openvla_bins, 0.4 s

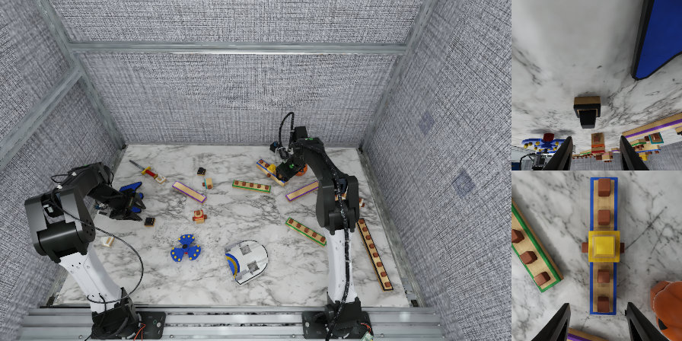R 112 12 1034, -32 37 87, 69 -54 48, 53. L -418 155 920, 44 54 72, 1 -81 59, 44. Camera 869, 1 -64 -77

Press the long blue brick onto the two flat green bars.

122 135 146 127 129 129 146 128 128 128 128 128 128 121
